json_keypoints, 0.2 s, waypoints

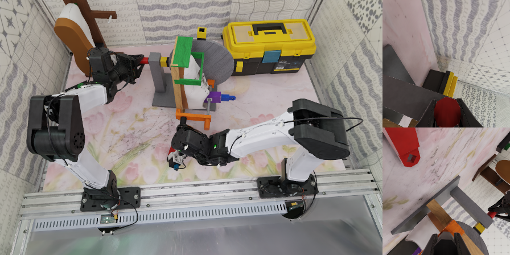R 200 45 106, 78 35 -52, 13 73 67, 23. L 463 182 186, 77 -56 -30, 33 -6 94, 26. Camera -192 26 833, 48 -2 -88, -7 -100 -2
{"right": {"points": [106.2, 3.1, 169.2, 196.8, 29.0, 92.0, 202.3, 60.1, 120.6]}, "left": {"points": [370.1, 249.4, 221.9, 470.3, 180.9, 207.6, 455.3, 183.5, 164.1]}}

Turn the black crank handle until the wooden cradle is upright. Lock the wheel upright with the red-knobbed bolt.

{"right": {"points": [106.2, 3.3, 169.3, 198.3, 37.3, 99.6, 200.8, 51.9, 113.0]}, "left": {"points": [370.8, 257.3, 221.2, 467.6, 190.9, 194.5, 461.1, 192.0, 175.6]}}
